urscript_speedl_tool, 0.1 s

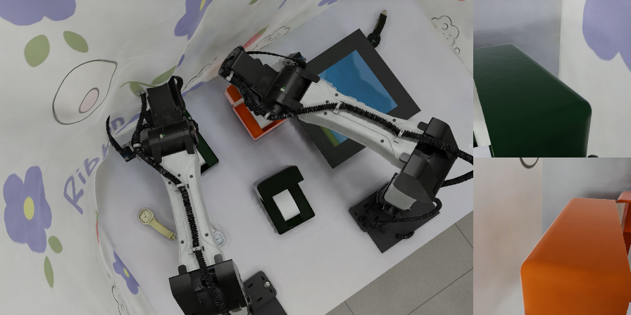R 20 839 262, -22 89 39, 51 45 -74, 38. L -162 844 176, -27 91 32, -51 -41 75, 37. Camera 977, 0 99 11, 100 0 0

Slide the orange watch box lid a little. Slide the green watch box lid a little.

speedl(in_tool([0.000, 0.000, 0.000, 0.00, 0.00, 0.00]), a=5) # right
rq_move(166) # right
speedl(in_tool([0.000, 0.000, 0.000, 0.00, -0.03, -0.01]), a=5) # left
rq_move(166) # left
